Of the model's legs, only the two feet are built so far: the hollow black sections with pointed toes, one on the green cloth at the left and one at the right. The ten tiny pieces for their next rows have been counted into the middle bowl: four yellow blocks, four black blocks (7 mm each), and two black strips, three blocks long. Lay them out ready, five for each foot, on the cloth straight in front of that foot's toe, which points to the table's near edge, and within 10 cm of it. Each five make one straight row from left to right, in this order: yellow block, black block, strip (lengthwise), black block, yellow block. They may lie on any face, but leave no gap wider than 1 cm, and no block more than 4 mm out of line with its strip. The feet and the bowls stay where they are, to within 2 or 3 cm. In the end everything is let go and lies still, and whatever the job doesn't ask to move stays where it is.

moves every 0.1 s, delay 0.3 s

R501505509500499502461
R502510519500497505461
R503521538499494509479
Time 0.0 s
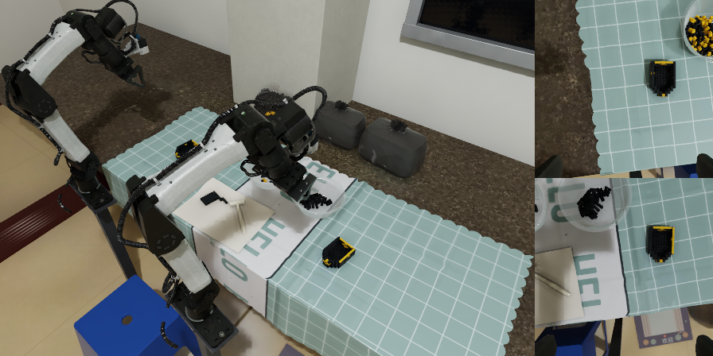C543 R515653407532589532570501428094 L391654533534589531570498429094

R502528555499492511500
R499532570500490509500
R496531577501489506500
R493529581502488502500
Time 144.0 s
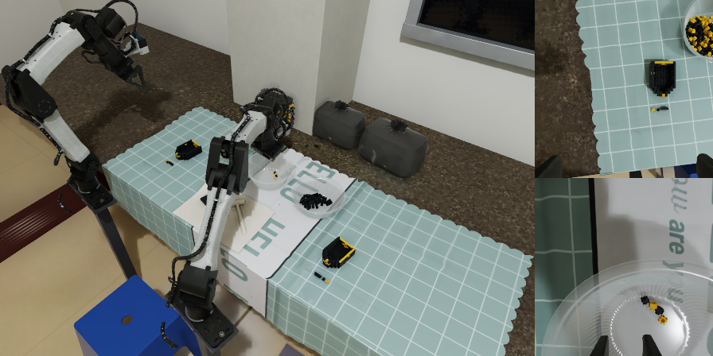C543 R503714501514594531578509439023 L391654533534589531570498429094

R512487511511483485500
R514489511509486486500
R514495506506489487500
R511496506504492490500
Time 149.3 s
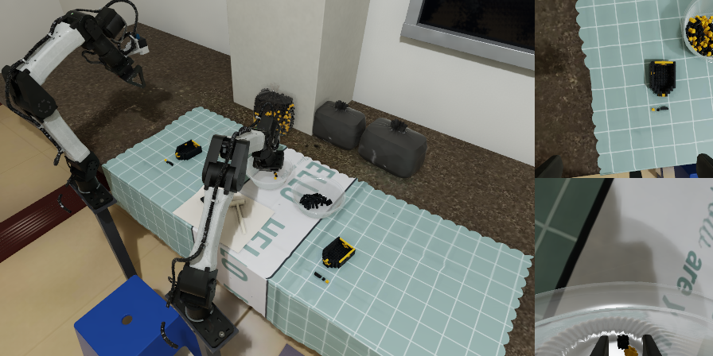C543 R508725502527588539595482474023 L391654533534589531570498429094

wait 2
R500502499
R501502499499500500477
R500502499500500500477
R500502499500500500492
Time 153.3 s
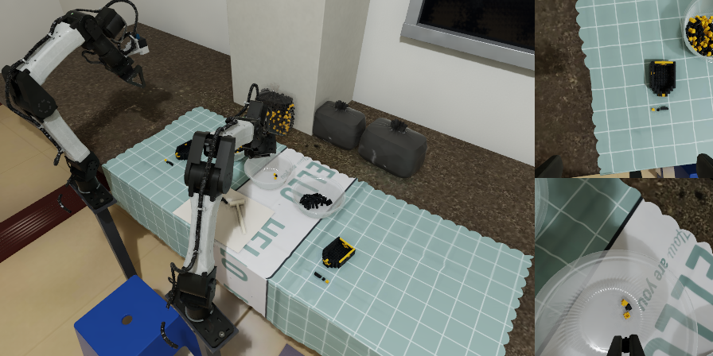C543 R497701496525581553597476492006 L391654533534589531570498429094

R420503511506467503500
R418507510504466504500
R418512512502467504500
R419520512499468505500
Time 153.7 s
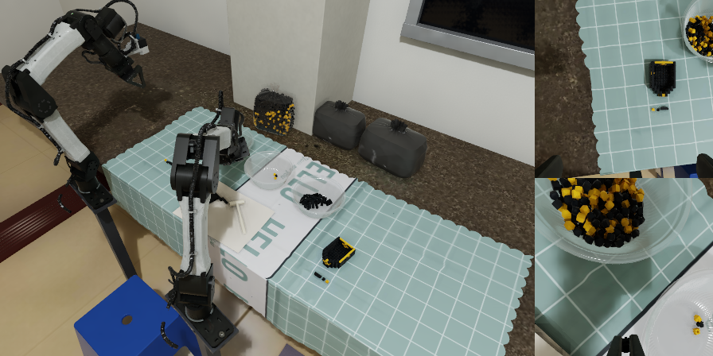C543 R471705495507582557594476523006 L391654533534589531570498429094

R421525522500473506500
R423525531501478507500
R427520534503483508500
R430515534505486510500
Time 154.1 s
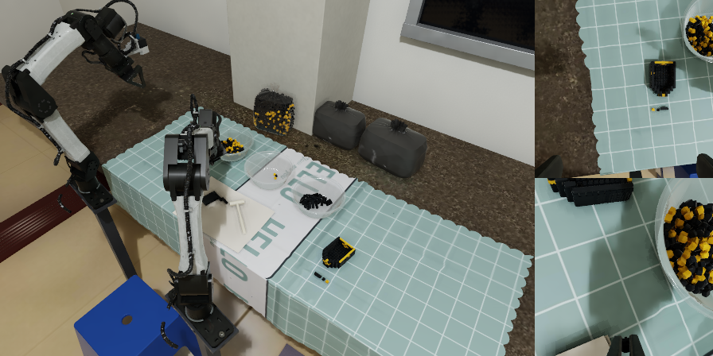C543 R447708497488582556583478551006 L391654533534589531570498429094

R440517527504489511500
R448519522503492511500
R462520516501495511500
R471519513500498512500
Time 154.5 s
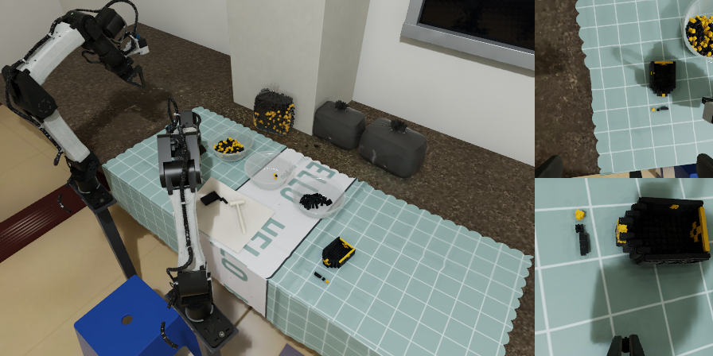C543 R427715506475581553574480564006 L391654533534589531570498429094

R480512511500499510500
R484506510501499509500
R486502510502499508500
R487502509502499507500
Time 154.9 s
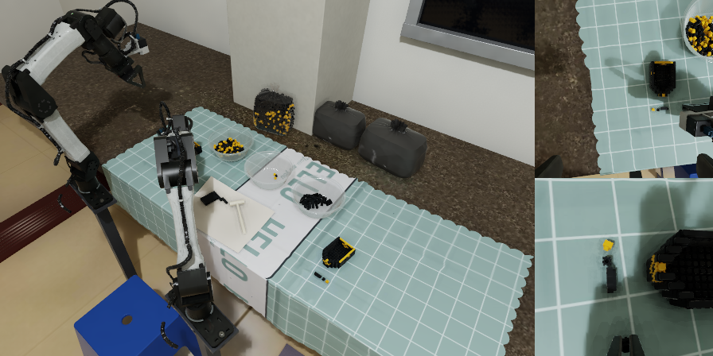C543 R418721508469580551572484568006 L391654533534589531570498429094

R488502508502499506500
R488503508501499506500
R488503507501499506500
R488503507501499506500
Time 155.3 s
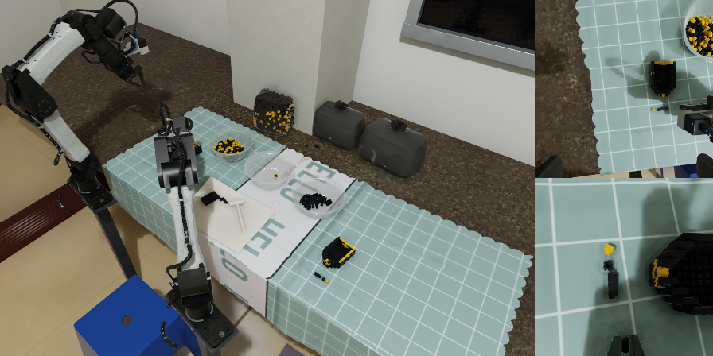C543 R417721509468579551572486568006 L391654533534589531570498429094

R488504507501499506500
R488504507501499506500
R488504507501498506500
R488504507501498506500
R488504507501498506500
R488504507501499506500
R489504507501499505500
R490504506501499505500
R491503505501499504500
R491502505501499504500
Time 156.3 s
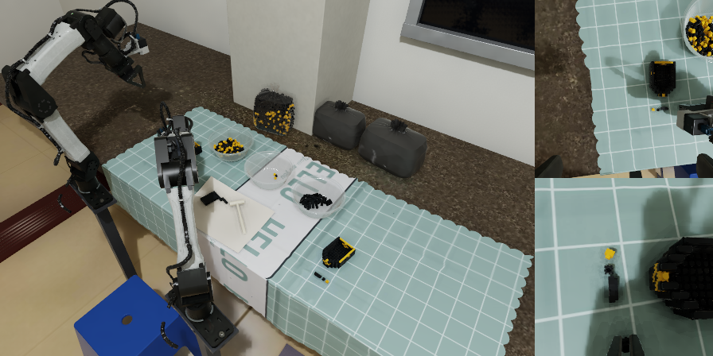C543 R417721509466579552572486568006 L391654533534589531570498429094

R491503505501499504500
R492503505501499504500
R492503505501499504500
R492503505501499504500
R492504504501499503500
R492504504500499503500
R492504504500499503500
R492504504500499503500
R493505503500499503500
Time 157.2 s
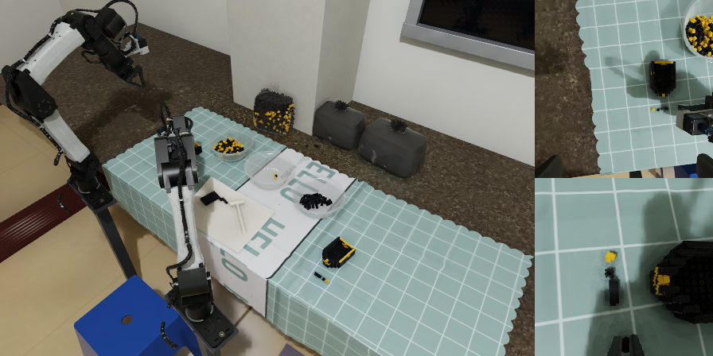C543 R416721510466578552572487568006 L391654533534589531570498429094

R493506502500499503500
R493505502500500503500
R494503502
R494503502
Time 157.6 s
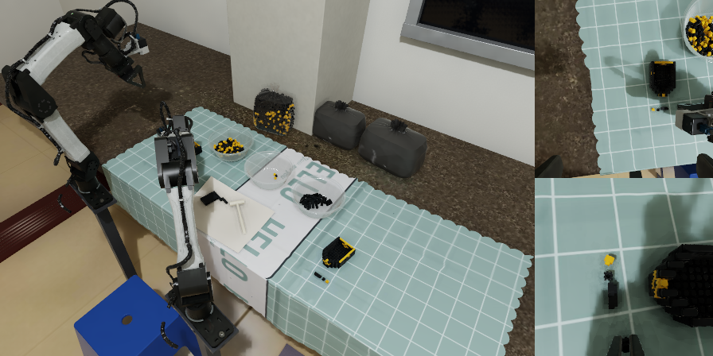C543 R416721510465578552572487568006 L391654533534589531570498429094

R491502503501499505500
R488502504501498508500
R486502505502497510500
R487503505502497510500
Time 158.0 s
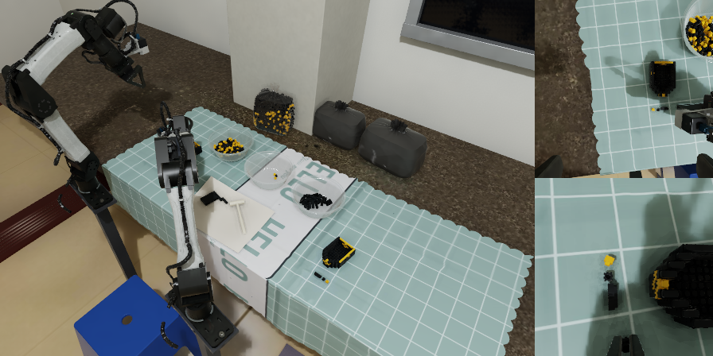C543 R416721510465578552572487568006 L391654533534589531570498429094

R490506504501498508500
R494509502500499505500
R496512500499500504500
R498514499498500502500
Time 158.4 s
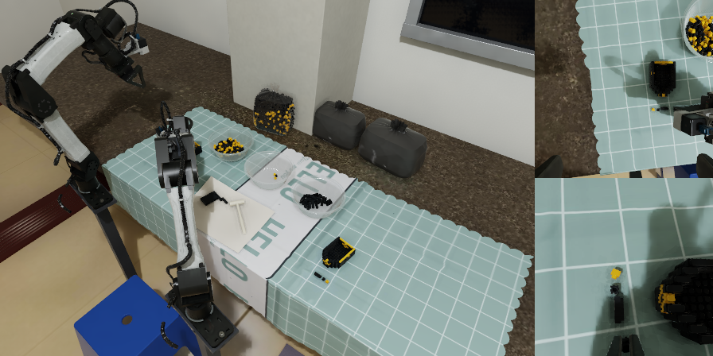C543 R413720512459574553572490569006 L391654533534589531570498429094

R500516498497500501500
R501517496496500500500
R501517496496500500500
R502517496496500500500
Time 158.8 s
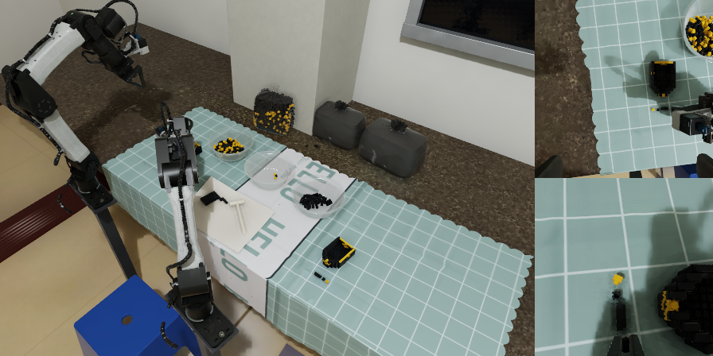C543 R412721512458573553571491569006 L391654533534589531570498429094

R501515496497500500500
R501516496497500500500
R501516496497500500500
R502518495496500500500
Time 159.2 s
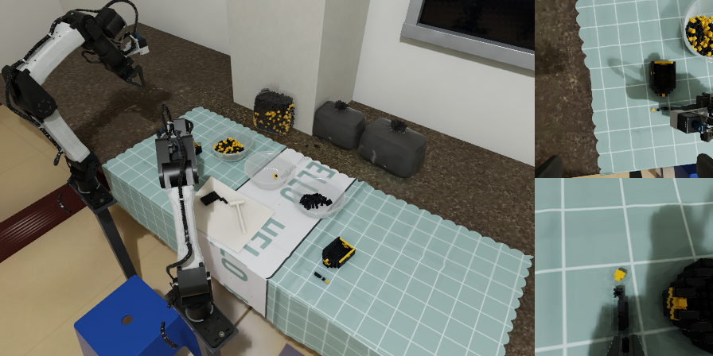C543 R412724512458574552571492570006 L391654533534589531570498429094

R502520495496500499500
R502520495496500499500
R502519495496500500500
R502521494496500499500
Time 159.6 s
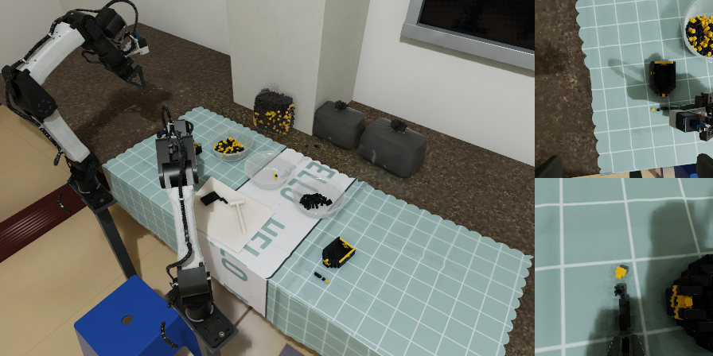C543 R412725511458575551571493570006 L391654533534589531570498429094

R502524494495500499500
R502525493495500499500
R500500500500500500500
hold
hold
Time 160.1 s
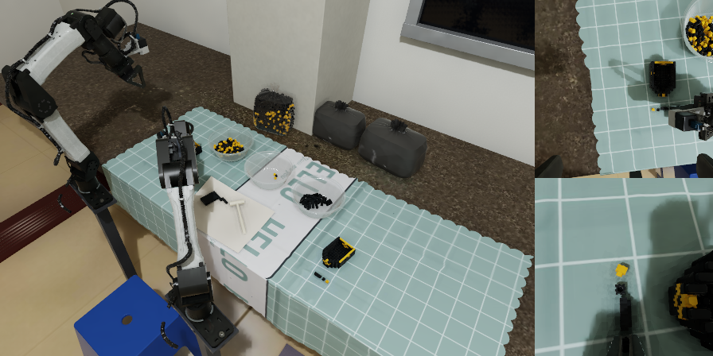C543 R412726511458575551571493570006 L391654533534589531570498429094

hold
R500501500500500500517
R500501500500500500517
R500501500500500500511
hold
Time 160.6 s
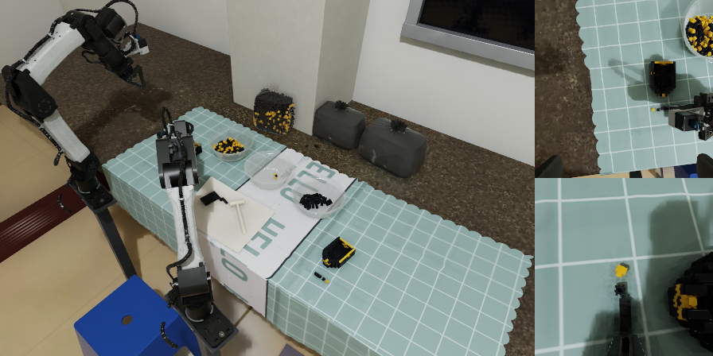C543 R412726511458575551571493570009 L391654533534589531570498429094

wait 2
R500490501502500500500
R499480503504500501500
R506463503507501501500
R513447502509501501500
R537442489507503498500
R557445476503504496500
R579461463496507492500
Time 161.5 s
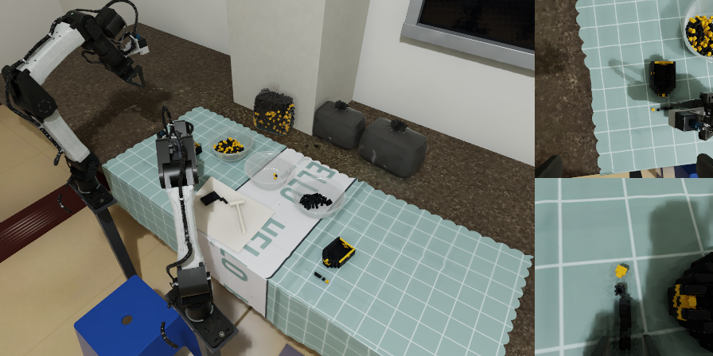C543 R412725511458575551571492570022 L391654533534589531570498429094

R588476457490509490500
R585488451485509489500
R581493448481509488500
R579495448478510488500
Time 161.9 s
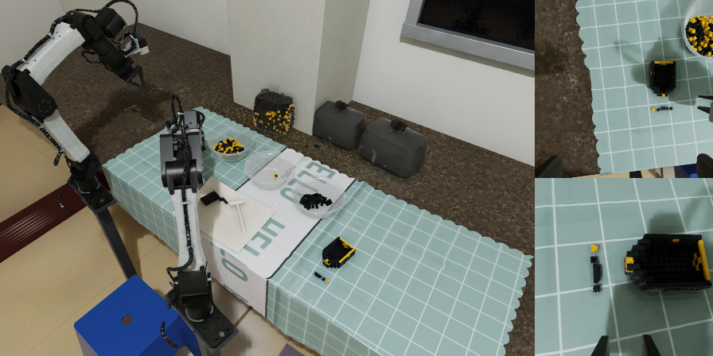C543 R428710506463574556575488565022 L391654533534589531570498429094

R579494449476510489500
R578489453476510490500
R577485457476510491500
R572492457474508494500
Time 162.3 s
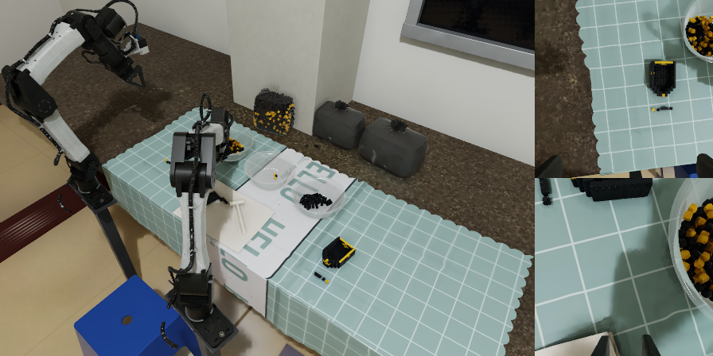C543 R454709495477586546582492557022 L391654533534589531570498429094

R566504455470507497500
R563514474478508497500
R561514495488509497500
R550520508494509496500
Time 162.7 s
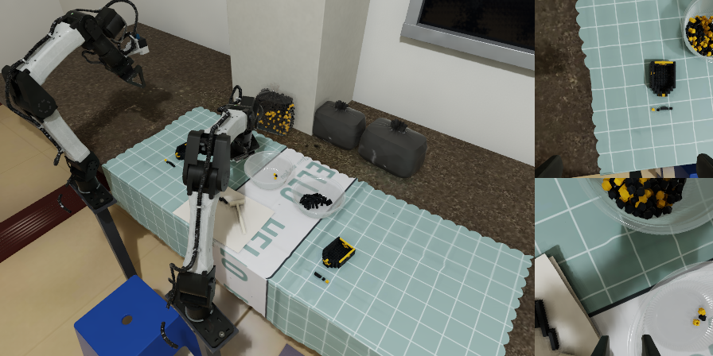C543 R480701489490593535588492546022 L391654533534589531570498429094

R542527514497508496500
R527538507494507497500
R518545502491506498500
R514540498492507498500
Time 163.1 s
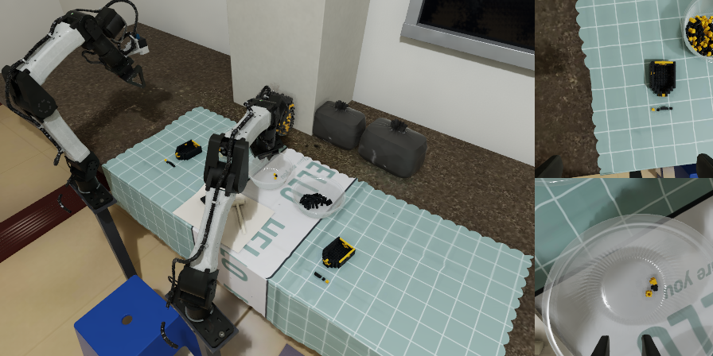C543 R499704492497596529592491537022 L391654533534589531570498429094

R514532498494507497500
R511517497496506498500
R509510497497505498500
R507508496497504499500
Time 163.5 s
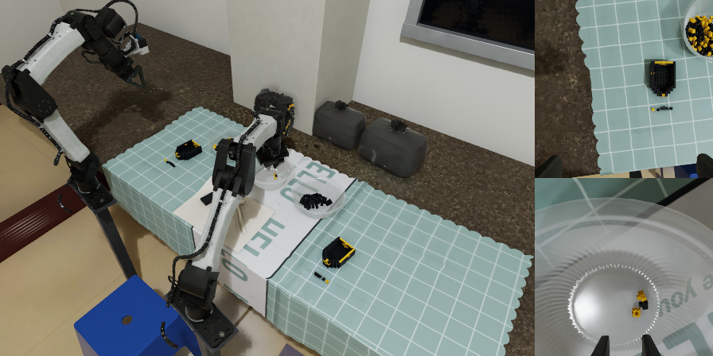C543 R504717494500597523594492534022 L391654533534589531570498429094

R506506496498503499500
R505505496498503499500
R505505496498503500500
R504505495497503500500
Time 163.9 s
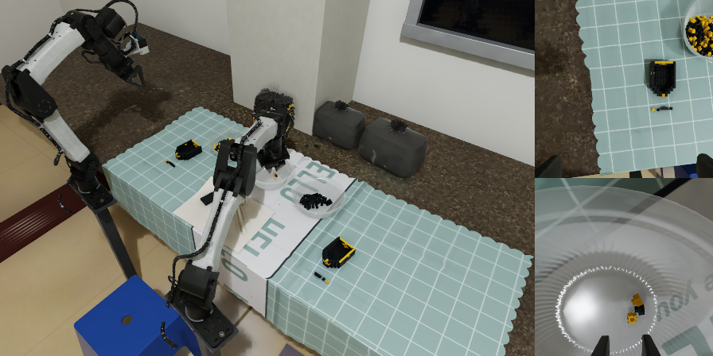C543 R505719494502598522594491532022 L391654533534589531570498429094

R504505495497502500500
R504506494497502500500
R504507493497502500500
R504507493497502500500
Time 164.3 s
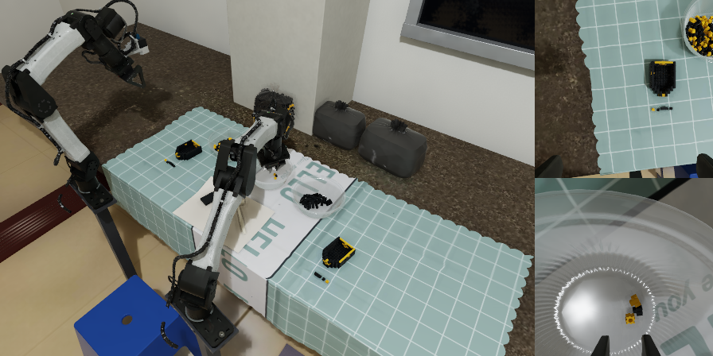C543 R505719494502597523594490532022 L391654533534589531570498429094

R504507493497502500500
R504507492496502500500
R503507492496502500500
R503507492496502500500
R503507492496502500500
R503507492496502500500
R503507492496502500500
R503507493497502501500
R502507493497502501500
R502506494497502501500
R502506494497501501500
R501506494497501501500
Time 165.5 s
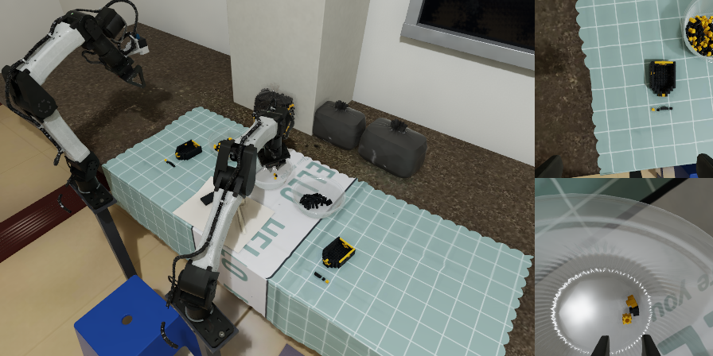C543 R506718495503597523594490531022 L391654533534589531570498429094

R501504495
R502502495
R502502495
R504504496498502499500
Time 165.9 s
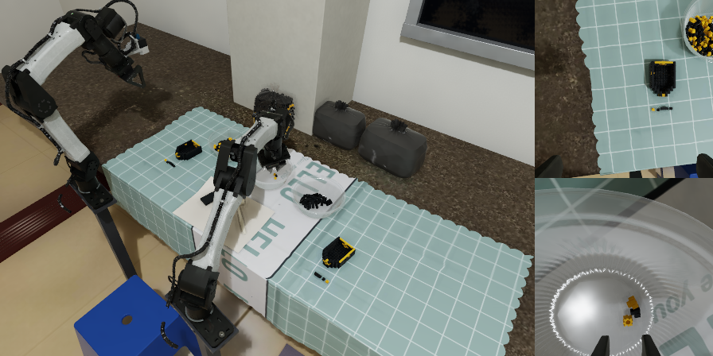C543 R506719494503597522595490531022 L391654533534589531570498429094

R506506497498504498500
R507508498498505496500
R507509498498504497500
R505511499498503498500
R502514499498502499500
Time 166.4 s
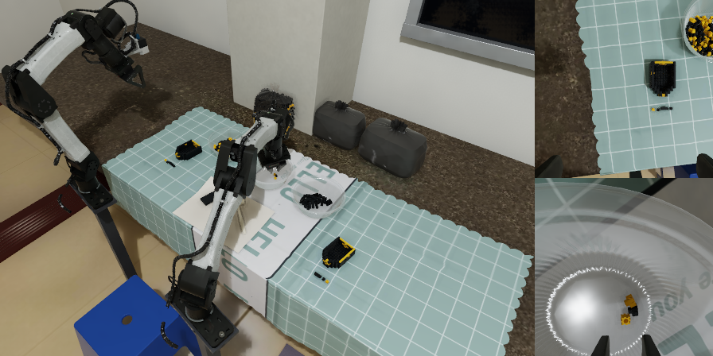C543 R507720494505598521595489530022 L391654533534589531570498429094

R501514499
R500512499498501500500
R499513498
R499513498497500501500
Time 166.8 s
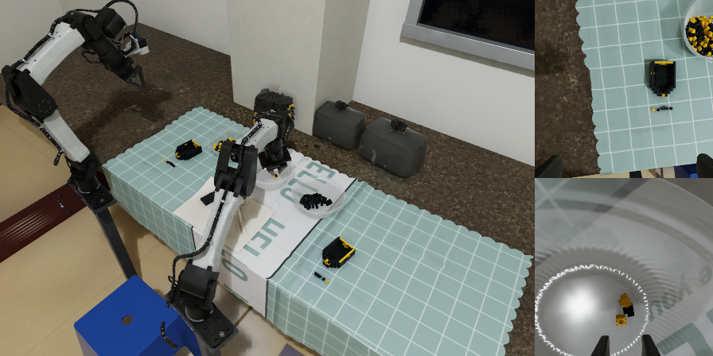C543 R508722493507598519595488527022 L391654533534589531570498429094

R499512497
R499512497
R499510498498500501500
R498511497
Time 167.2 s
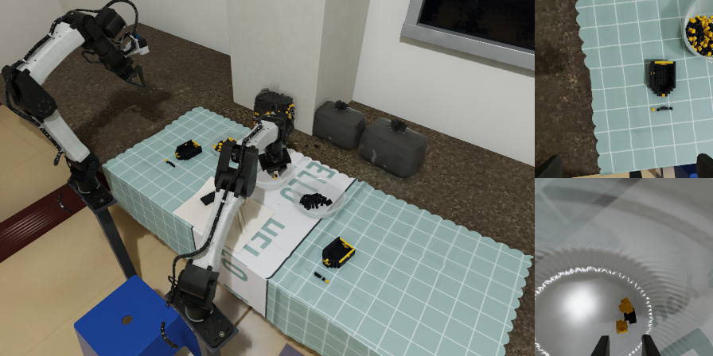C543 R508725493507598518596489527022 L391654533534589531570498429094

R498512497497500501500
R498513497497500501500
R498514497497500501500
R498516496496500501500
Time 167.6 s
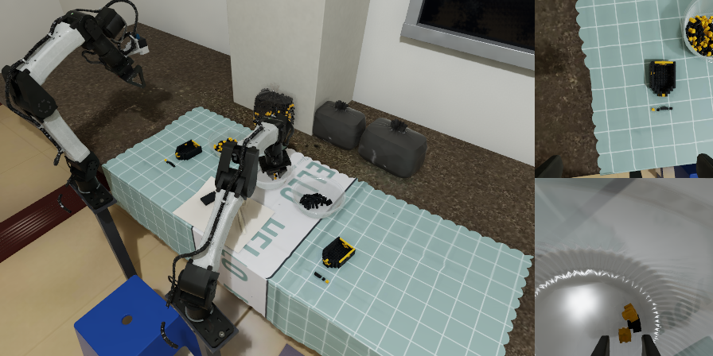C543 R508727493506598516596489527022 L391654533534589531570498429094

R500500500500500500500
hold
hold
hold
R500501500500500500478
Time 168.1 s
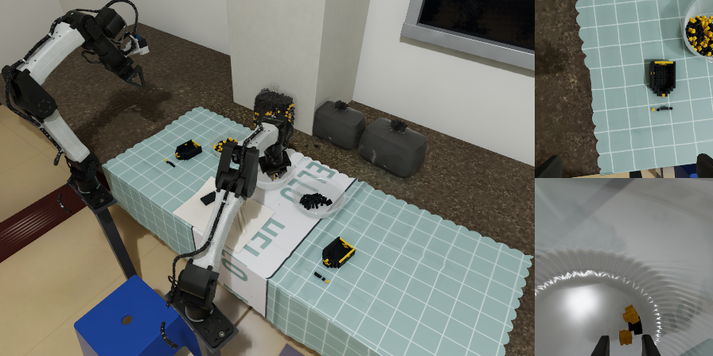C543 R508727493506599516596490527022 L391654533534589531570498429094

R500501500500500500478
R500501500500500500493
R500501500500500500495
R500501500500500500495
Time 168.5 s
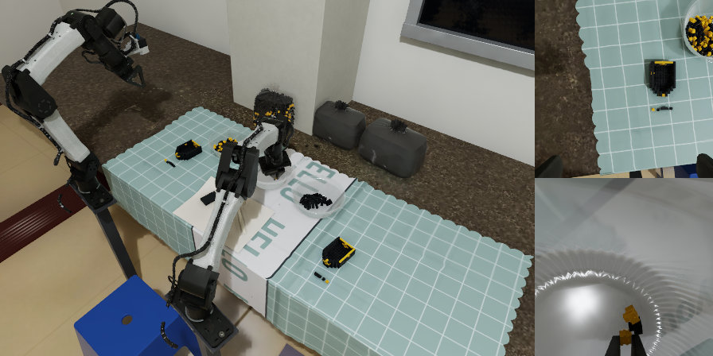C543 R508727493506599516596490527007 L391654533534589531570498429094

R500501500500500500495
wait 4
R501491501502500499506
R501481503503500498500
R502459505508499497500
R503437508512499495500
R500418505515496495500
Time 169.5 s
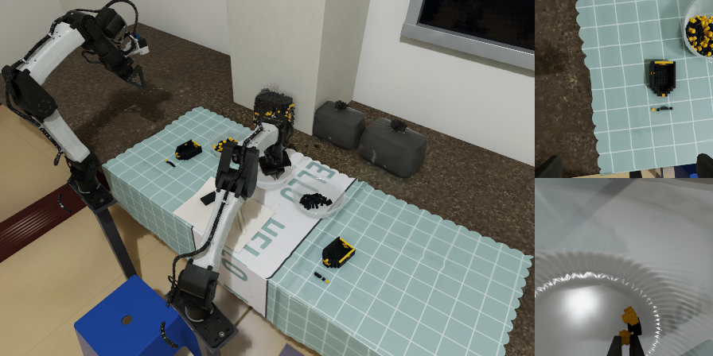C543 R508727493506598516596489527006 L391654533534589531570498429094

R496404502517493496500
R481413495515491498500
R465432490511489501500
R440460487506486505500
R421476492505483507500
